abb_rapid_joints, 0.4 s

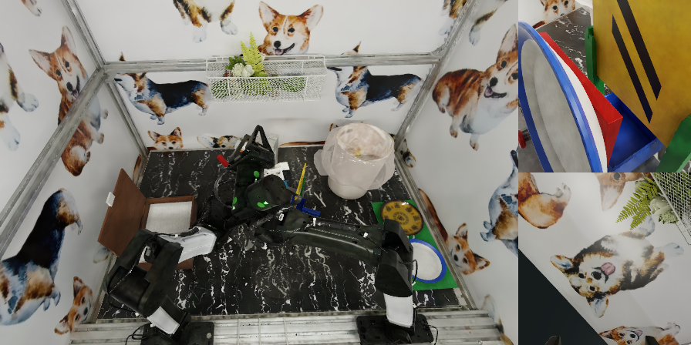R joints 66 112 102 50 69 92, 340 74 462, 97 -11 21, 23 60 -77, 45. L joints -27 92 38 32 26 9, 347 42 149, 54 -77 -34, -82 -58 2, 4. Camera -128 69 894, 63 -1 -77, -3 -100 -1
T_ROB_R: MoveAbsJ [66.1,112.4,101.7,49.9,68.9,92.1], vmax, fine, tool0;
T_ROB_R: g_MoveTo 44.7;
T_ROB_L: MoveAbsJ [-27.4,91.9,38.5,32.0,25.6,9.0], vmax, fine, tool0;
T_ROB_L: g_MoveTo 4.0;

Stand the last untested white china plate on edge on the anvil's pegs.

T_ROB_R: g_MoveTo 45.2;
T_ROB_L: MoveAbsJ [-26.9,93.9,39.3,35.8,27.0,10.1], vmax, fine, tool0;
T_ROB_L: g_MoveTo 0.0;
